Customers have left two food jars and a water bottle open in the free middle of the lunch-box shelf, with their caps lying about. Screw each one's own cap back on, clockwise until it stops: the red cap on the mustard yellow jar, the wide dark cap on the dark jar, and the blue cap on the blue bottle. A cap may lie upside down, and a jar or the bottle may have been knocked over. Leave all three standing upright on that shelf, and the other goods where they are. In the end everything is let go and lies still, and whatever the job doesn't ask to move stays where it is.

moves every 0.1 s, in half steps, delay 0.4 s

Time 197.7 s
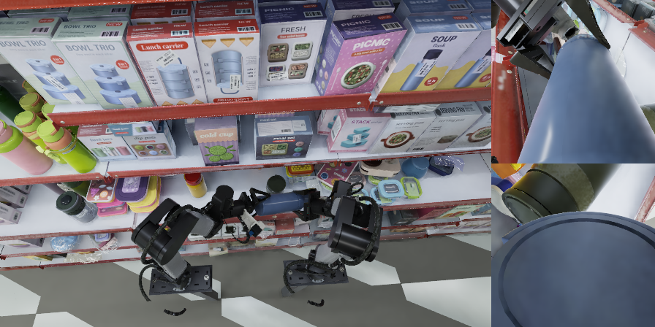C560 R543743348433560544499558419074 L515728341588535532470593478093

R504506498497500494490 L449506450485510507500
R506510497497502492490 L434512438483514510500
R508510497497502490490 L429504448489510509500
R508512497497500488490 L430498460495506507500
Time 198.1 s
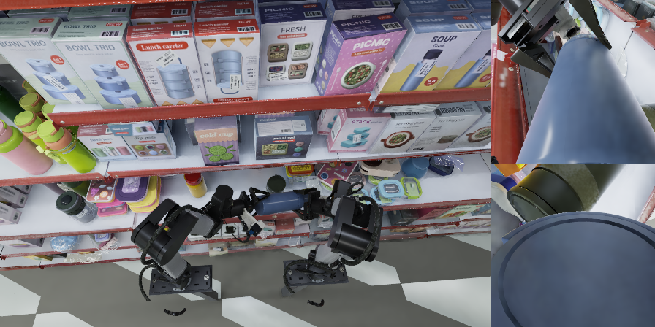C560 R543742349431558544498560420074 L514726341588534532472593477093

R499518492498496480490 L431490492498494504500
R485518487500492474490 L427506516495486507500
R477526494510488449490 L421514535491478507500
R474532500520484428490 L420506545492476505500
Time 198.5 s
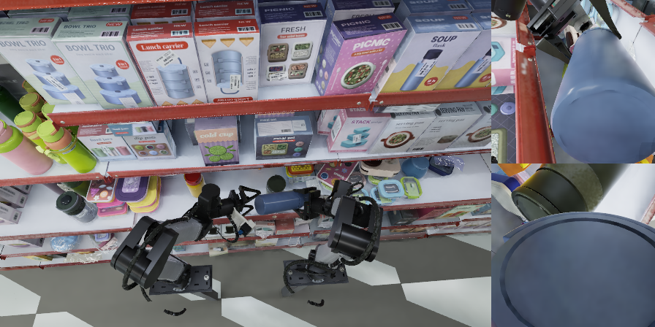C560 R545743350435561545501561421074 L505714341590526536478596485093

R469526513535484417490 L426492547494478505500
R472518527547486414490 L432488546496480504500
R470496543559492418490 L447504535490484505500
R471476557568498426490 L460522526484488505500
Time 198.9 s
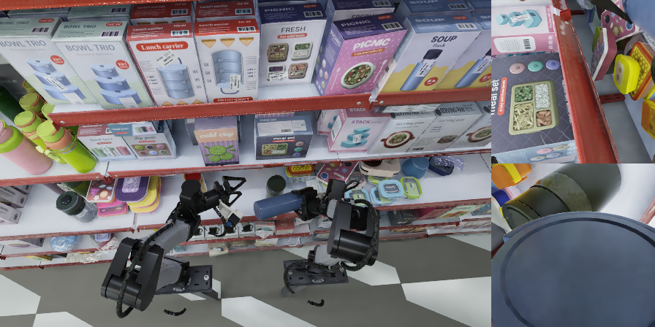C560 R541747349446572544524563426074 L492704350585517550484598494093

R468450567579508435490 L481542508478494506500
R466434571585514444490 L492552499476498506500
R461420560586520454490 L499560492474500506500
R459408554589526462490 L501562492474500506500
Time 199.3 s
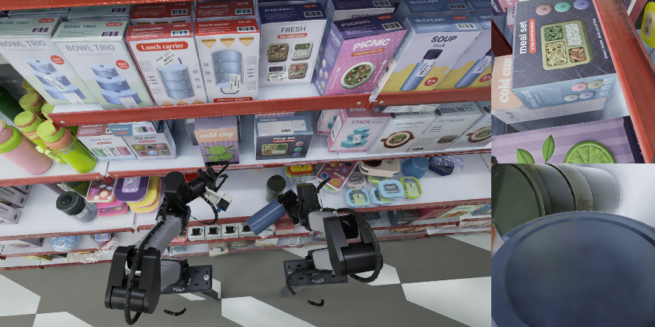C560 R531751349470579553563559448074 L481694359578509561486599503093

R457398540588530472490 L499562492474500506500
R458396528586534478490 L499562492472500506500
R459398516584538477490 L499564492472500506500
R456402506584542475490 L499564492472500506500
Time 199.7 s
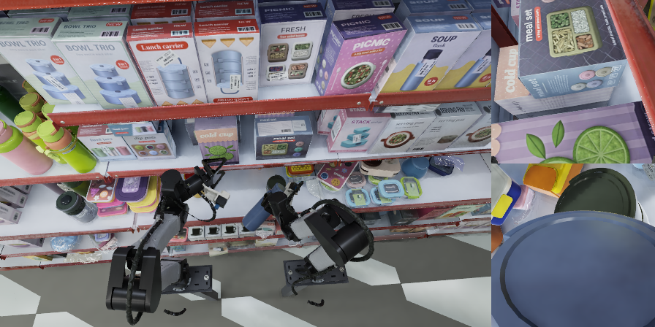C560 R521747354486563577582551473074 L480692360578508562486599504093

R441458509562530454490 L499564492472500506500
R429510516541518436490 L499564492472500506500
R450530545518514436490 L499564492472500506500
R471530563505510441490 L499564492472500506500
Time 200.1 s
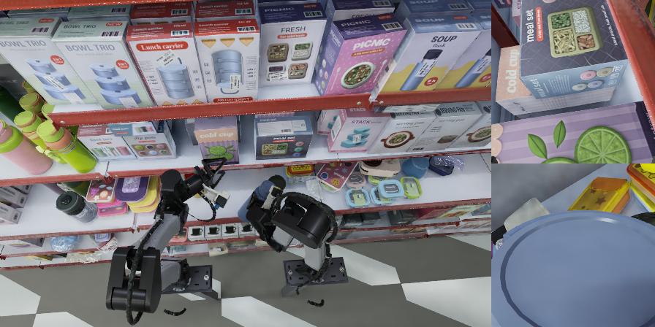C560 R509741354498534594591539488074 L481692360578508562487599504093

R500508566503512462490 L499562492472500506500
R516500565502516476490 L499558492474498504500
R517510535501510486490 L499550492476498504500
R509520511499506492490 L499546494478498502500
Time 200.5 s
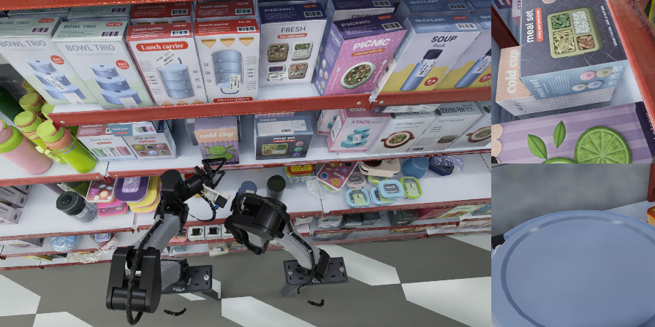C560 R495748360506520598599510492074 L481693360578509562486599504093

R506526495 L499546494478498502500
R502524496 L499544494480498502500
R500520496504504504490 L499542494480498502500
R500518498505504508490 L499542492480498502500
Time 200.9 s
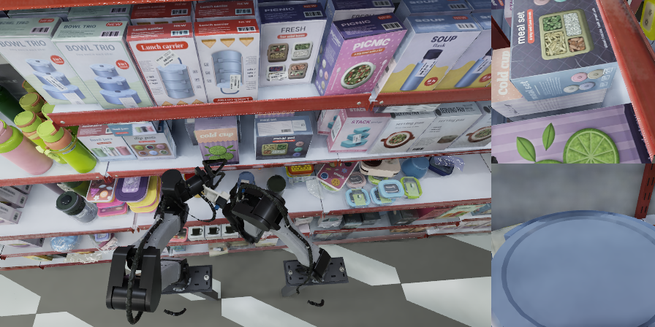C560 R497748369514519597599500486074 L481695359578511562485599502093

R500516496505504508490 L499542492480498502500
R502518496505504506490 L499542492480498502500
R503518494 L499542492480498502500
R505518492 L499542492480498502500
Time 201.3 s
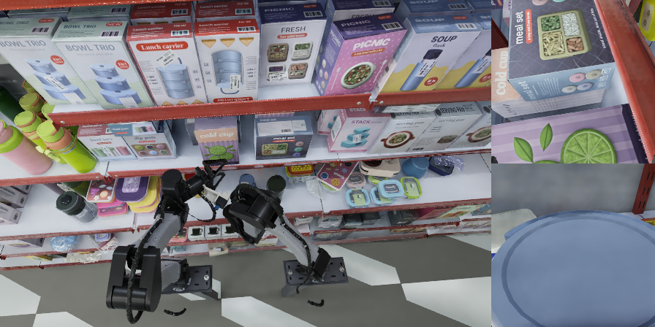C560 R498754369515520597599496486074 L481695359578511561485599501093

R503518492 L499538494482498502500
R503518490 L499532494484498501500
R503518492 L500522496490500501500
R503518490 L500516498494500501500
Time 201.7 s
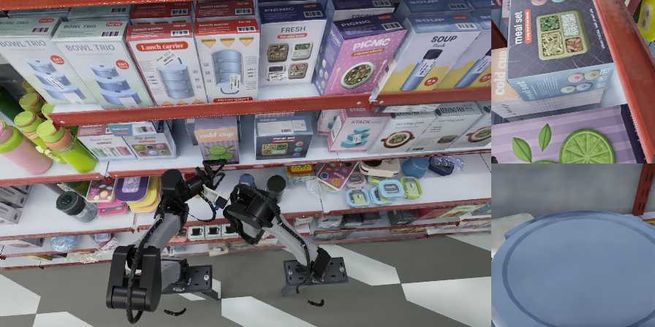C560 R498754370515517597599499484074 L481696359578512561485599499093

R505518490 L500514498
R505518490 L500512498
R503518490 L500508498
R503518490 L500508498
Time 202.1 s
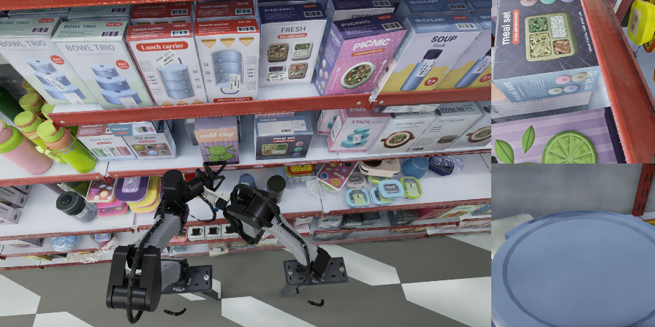C560 R498754370515517597599499484074 L480698359578515561484599495093

R503518490 L500508498
R503518490 L502508498
R503518490 L502508498
R505518492 L500508498
R503518492 L500508498
R501516494494498497490 L500508498
R501518494494496497490 L500508498
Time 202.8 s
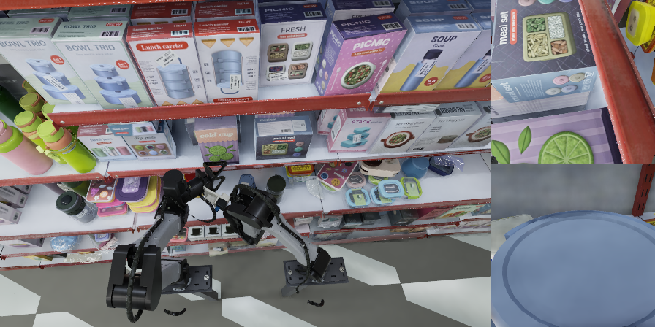C560 R498754369516517597599499484074 L480699359578516561484599494093

R501518494494496497490 L502508498
R499516494494496497490 L500506498
R499516494494496497490 L500504498
R499516494494496497490 L500504498
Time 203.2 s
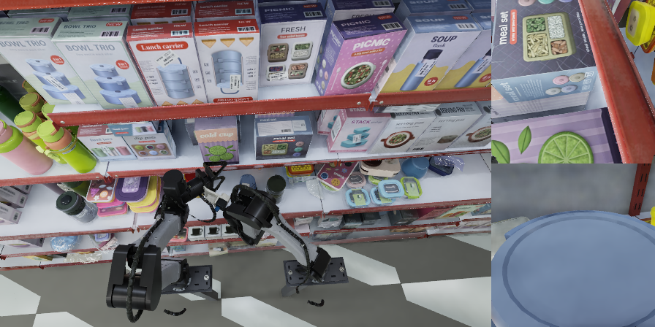C560 R498754369517516597598501482074 L480699359578516561484599494093

R499516494494496497490 L502504498
R500516496494496497490 L502504498
R500516496494496497490 L500504498
R499516494493496495490 L500504498
R499516494493496495520
R500516496493496495520
R500516496493496495516
R502506498
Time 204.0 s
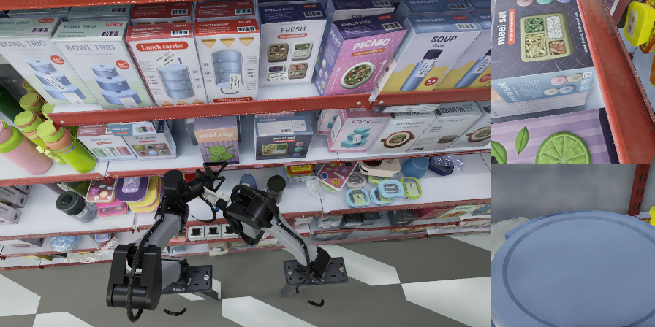C560 R498754369518516597598501482074 L480700359578516561484599494093

hold
R504498498
R506496479500504496500
R508494459500506496500
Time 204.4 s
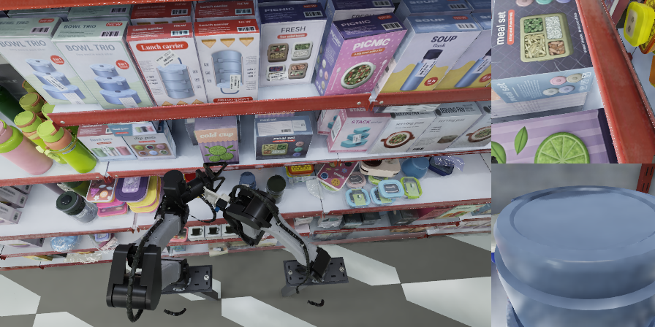C560 R498757369515519597599500485092 L480700359578516561484599493093

R510490433500508496500
R513480421502512496500
R510466429506512497500
R509462439508512499500
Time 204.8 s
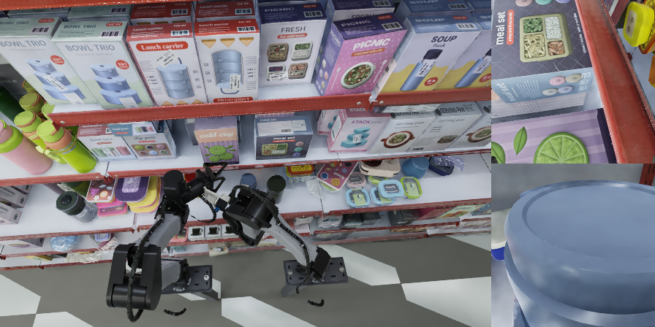C560 R497758367514520597599499486092 L480700359578517561484599493093

R516466450508512499500
R520470456506512497500
R515468465508510497500
R509466471508508499500
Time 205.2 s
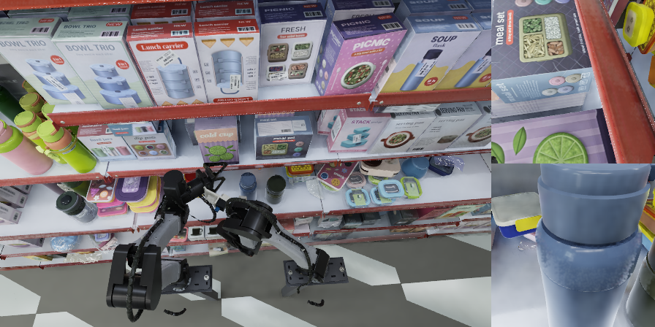C560 R495758354513522597599497488092 L480700359578517561484599493093

R507466483508506499500
R503466490510506499500
R504466496510506501500
R500466498510506501500
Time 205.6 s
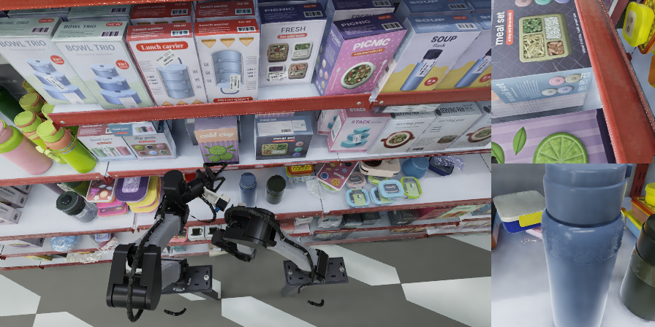C560 R495757347514523596599497487092 L480700359578517561484599493093

R500466500510506501500
R500464502510506501500
R502464502510506501500
R502464504510506501500
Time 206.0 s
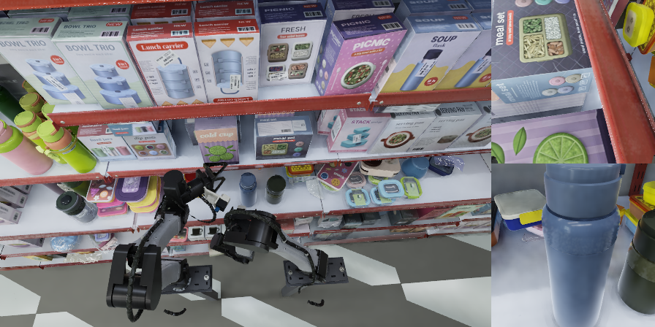C560 R495757345514523596599497487092 L480700359578517561484599493093

R502466504510504501500
R500466504510504501500
R500466504510504501500
R502466504510504499500
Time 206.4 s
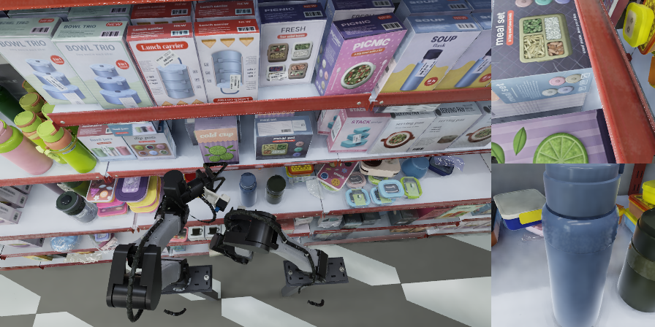C560 R495757345514523596599498486092 L480700358578517561484599493093

R502466504510504499500
R502466504510504499500
R502468502510504499500
R504468504510506499500
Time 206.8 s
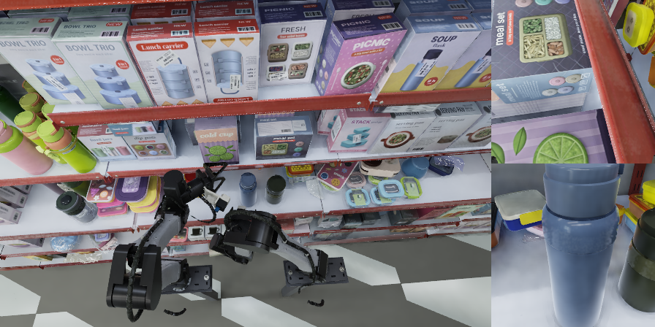C560 R494756345514523596599498486092 L480700358578517561484599493093

R504468504510506499500
R504468504510504499500
R502466504510504499500
R502466504510504499500
R504468502510504499500
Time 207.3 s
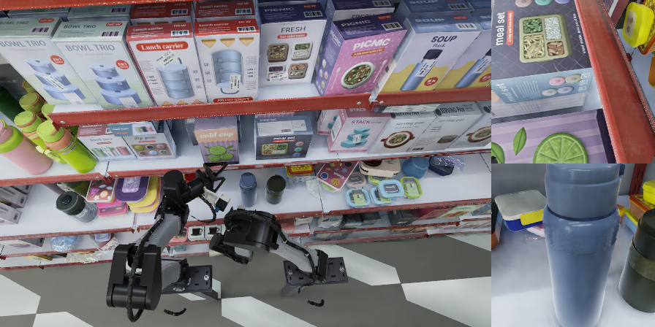C560 R494756345514523596599498486092 L480700358578517561484599493093

R504468502510504499500
R504468504510506499500
R504468502510506499500
R504468502510504497500
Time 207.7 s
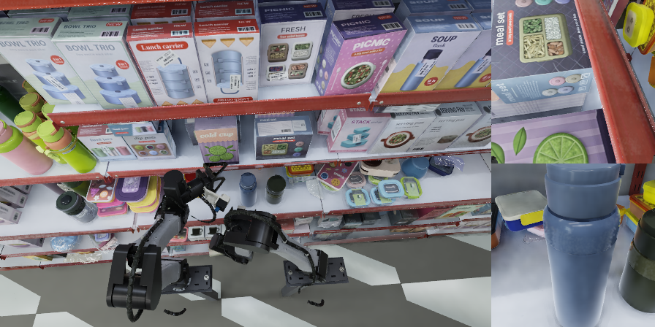C560 R494756345514523596599499486093 L480700358578517561484599493093

R502468504510504499500
R502468504510504499500
R502468504510504499500
R504468502510504499500
R504468502510504499500
R504468504510504497500
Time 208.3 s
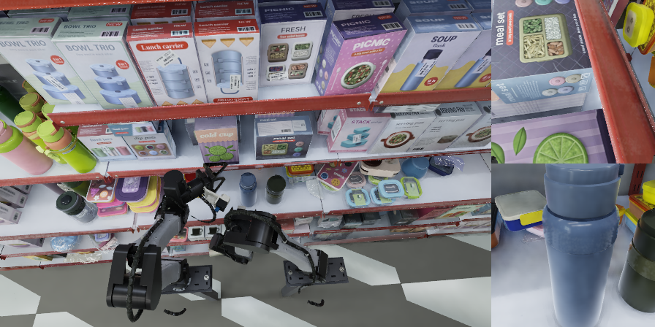C560 R494756345514523596599499486093 L480700358578517561484599493093

R504468502510504497500
R504468502510504497500
R506468501510506499500
R506470501510506499500
R504468502510504497500
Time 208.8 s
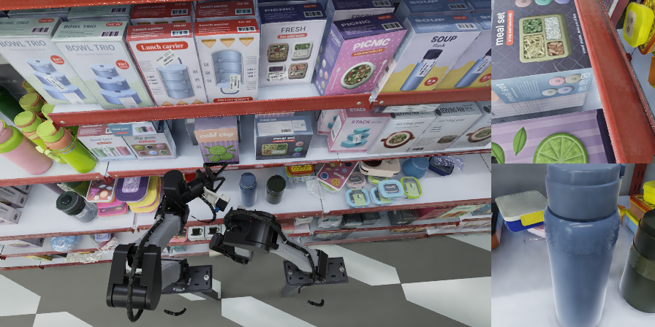C560 R494756345514523596599499486093 L480700358578517561484599493093

R502468504510504499500
R502468504510504499500
R504468504510504499500
R504468502508504497500
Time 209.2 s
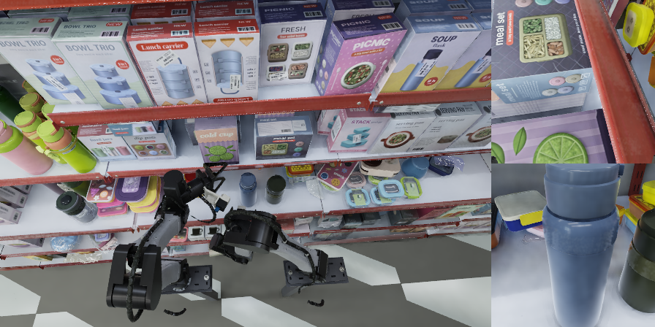C560 R494756345514523596599498486093 L480700358578517561484599493093

R504470502508504497500
R506470501508504497500
R504470504510504499500
R504470504510504499500
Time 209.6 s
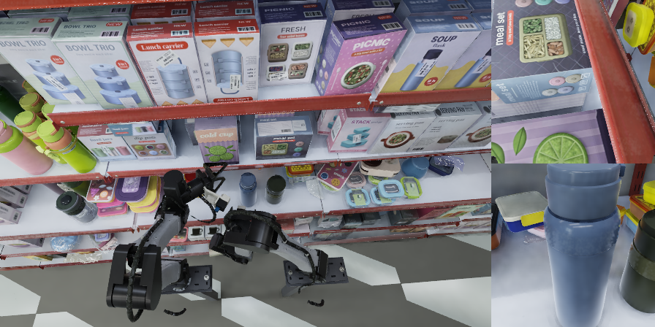C560 R494756345514523596599499486093 L480700358578517561484599493093

R504470502510504499500
R506470501508506497500
R506472501508506497500
R506470501508504497500
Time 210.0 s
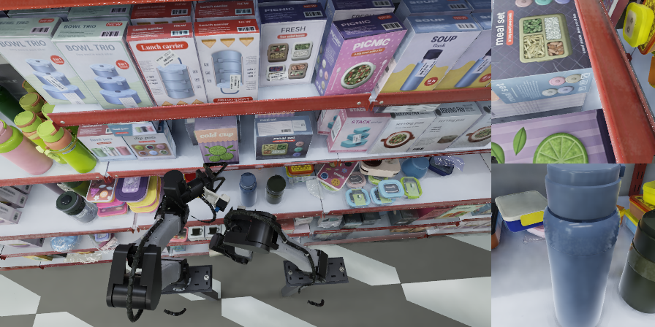C560 R494756345514523596599499486093 L480700358578517561484599493093

R502468504510504499500
R502468504510504499500
R504468504510504499500
R504468502510504499500
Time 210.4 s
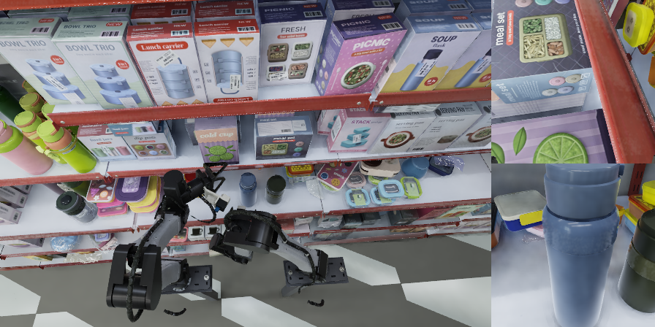C560 R494756345514523596599498486093 L480700358578517561484599493093

R504468502510504499500
R506470501510504497500
R506470501510504497500
R506470501510504497500
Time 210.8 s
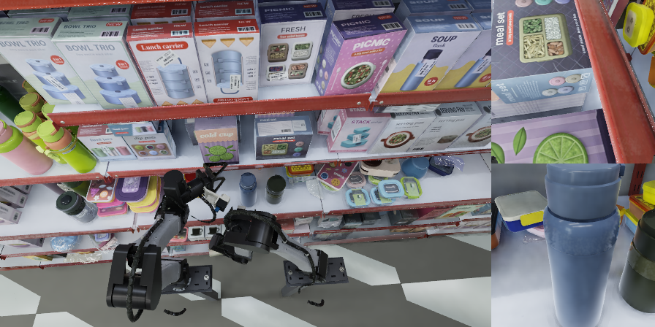C560 R494756345514523596599499486093 L480700358578517561484599493093

R506470501510504497500
R506470501508504497500
R504472502508504499500
R502478502506504499500
R504488502
R504490502
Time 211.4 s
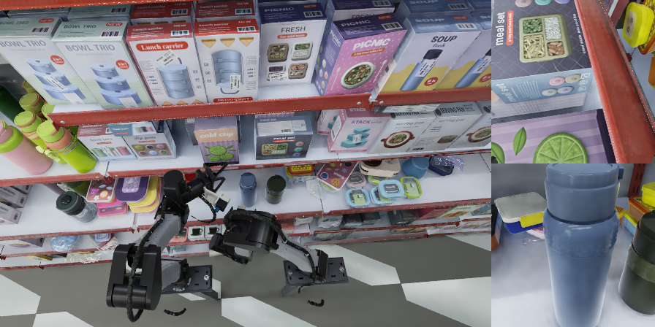C560 R494755345514522597599498486093 L480700358578517561484599493093

R502490502
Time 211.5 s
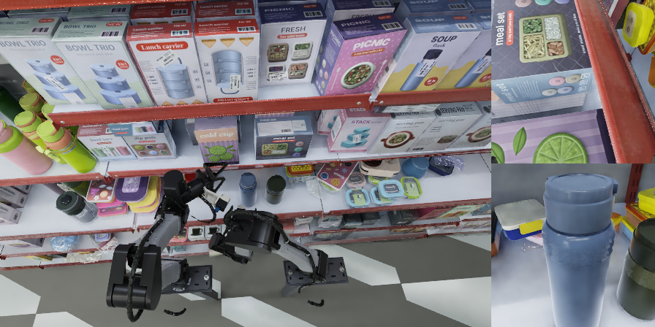C560 R494753345515520597599499485093 L480700358578517561484599493093

done
